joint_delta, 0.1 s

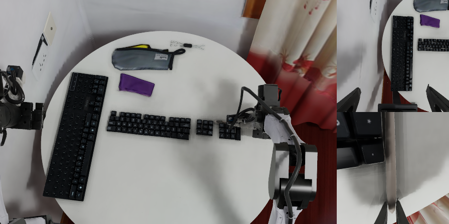R joints 4 118 76 -30 6 -88, 441 -298 16, 32 -7 -94, 95 2 32, 10. L joints 13 77 98 -85 7 10, 271 356 317, 46 -2 -89, 2 -100 3, 92. Camera -128 -57 1291, 41 5 -91, 11 -99 0

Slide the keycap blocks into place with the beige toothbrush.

R493584681332484503495 L500500500500500500501
